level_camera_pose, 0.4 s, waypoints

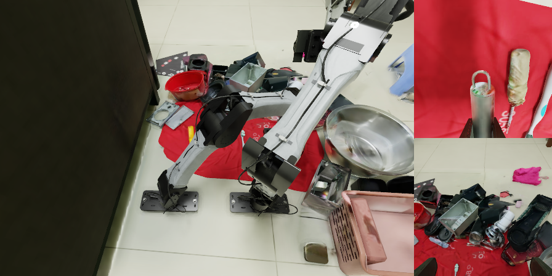R 269 296 504, 3 48 88, 100 1 -3, 92. L 233 668 434, -7 100 1, -100 -7 -5, 18. Camera 730, -2 81 59, 100 2 0
R567574376503548588600501497092 L558667359493600501400493495018

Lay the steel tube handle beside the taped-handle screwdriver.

L559675356490600498401491503000
